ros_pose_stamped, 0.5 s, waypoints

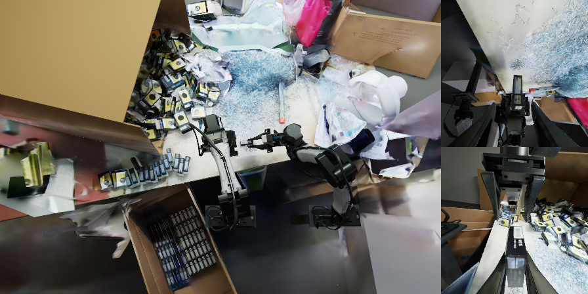R 308 150 136, -10 99 -3, 98 10 16, 22. L 288 217 173, 17 -45 -88, 98 14 12, 54. Camera -53 281 1437, 26 0 -97, -1 -100 0
right_pose: {position: {x: 0.3077, y: 0.1504, z: 0.1364}, orientation: {x: -0.437, y: -0.570, z: -0.508, w: 0.475}}
right_gripper: {position: 0.0221}
left_pose: {position: {x: 0.2880, y: 0.2170, z: 0.1731}, orientation: {x: 0.645, y: 0.724, z: -0.113, w: 0.218}}
left_gripper: {position: 0.0539}

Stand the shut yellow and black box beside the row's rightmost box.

right_pose: {position: {x: 0.3070, y: 0.1504, z: 0.1363}, orientation: {x: -0.436, y: -0.571, z: -0.508, w: 0.476}}
right_gripper: {position: 0.0202}
left_pose: {position: {x: 0.2979, y: 0.2204, z: 0.1441}, orientation: {x: 0.606, y: 0.604, z: -0.293, w: 0.427}}
left_gripper: {position: 0.0542}
